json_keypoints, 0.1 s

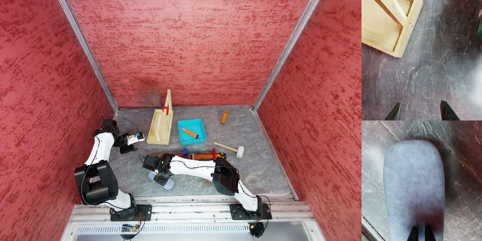R 161 151 51, 8 15 -98, 87 -49 0, 8. L 320 321 134, 29 -39 -87, -94 -30 -18, 41. Camera -116 51 888, 64 0 -77, -1 -100 0
{"right": {"points": [150.6, 133.0, 169.6, 148.3, 158.3, 51.5, 172.9, 144.6, 51.4]}, "left": {"points": [284.9, 367.4, 238.9, 291.4, 312.0, 128.3, 348.9, 330.3, 139.5]}}

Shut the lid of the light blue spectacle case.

{"right": {"points": [140.4, 150.5, 180.1, 138.0, 175.5, 61.9, 162.5, 162.1, 61.9]}, "left": {"points": [285.1, 367.5, 238.9, 291.0, 312.0, 128.2, 349.3, 330.5, 139.4]}}
